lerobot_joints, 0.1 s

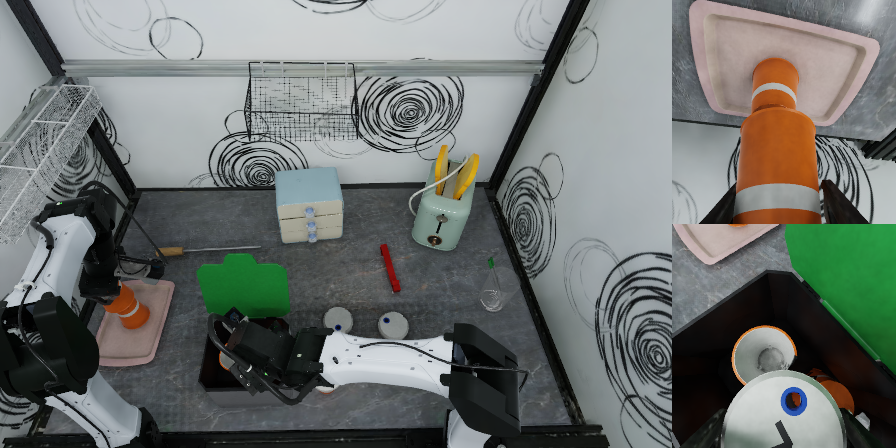R joints 74 96 70 -28 14 19, 159 99 130, 39 47 -79, 77 -64 0, 74. L joints 14 100 90 -79 -17 93, 300 426 159, -5 28 -96, -99 -17 0, 54. Camera -132 -48 895, 63 -2 -77, -2 -100 1
{"right_j1.pos": 73.8, "right_j2.pos": 95.6, "right_j3.pos": 69.7, "right_j4.pos": -28.3, "right_j5.pos": 14.1, "right_j6.pos": 19.1, "right_grip.pos": 82, "left_j1.pos": 14.4, "left_j2.pos": 99.6, "left_j3.pos": 89.9, "left_j4.pos": -79.5, "left_j5.pos": -16.9, "left_j6.pos": 93.4, "left_grip.pos": 60}

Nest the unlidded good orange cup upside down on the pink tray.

{"right_j1.pos": 73.5, "right_j2.pos": 95.4, "right_j3.pos": 67.9, "right_j4.pos": -26.6, "right_j5.pos": 13.6, "right_j6.pos": 18.6, "right_grip.pos": 67, "left_j1.pos": 14.4, "left_j2.pos": 99.4, "left_j3.pos": 89.9, "left_j4.pos": -80.3, "left_j5.pos": -17.6, "left_j6.pos": 93.2, "left_grip.pos": 34}
